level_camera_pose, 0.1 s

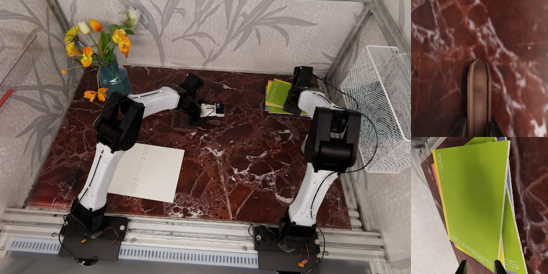R 365 769 650, 25 77 58, -31 63 -71, 27. L 24 840 600, 53 84 12, -5 18 -98, 22. Camera 860, 2 85 53, 100 -2 0
R591692413525577558469563429027 L506710400553584512495518402022

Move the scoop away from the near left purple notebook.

R591692413525577558469563429026 L506710400552584512495517402006
